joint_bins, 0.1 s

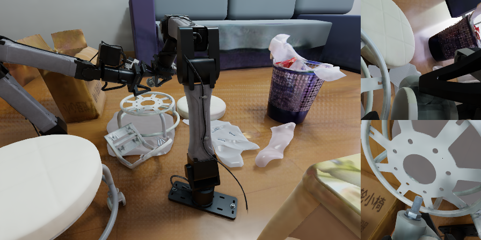R joints 34 106 113 -72 -20 84, 319 10 242, 12 51 -85, -69 -57 -44, 48. L joints -41 67 44 5 1 -62, 303 24 240, 72 -62 -31, -10 -54 84, 87. Camera -361 -340 488, 81 29 -50, 34 -94 0

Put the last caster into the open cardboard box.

128 128 128 128 128 128 70 128 128 128 128 129 128 129
